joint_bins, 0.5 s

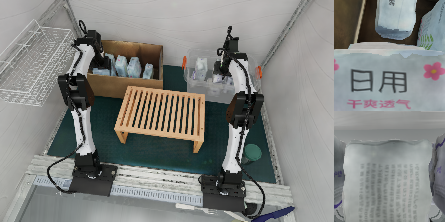R joints 3 133 130 -56 2 4, 573 -272 169, 53 0 -85, -3 -100 -1, 53. L joints 9 134 133 -69 -4 -3, 527 388 148, 33 11 -94, 22 -97 -4, 74. Camera -167 -34 879, 53 3 -85, 11 -99 3

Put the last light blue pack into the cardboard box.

128 127 124 131 128 128 128 128 126 121 133 128 128 182
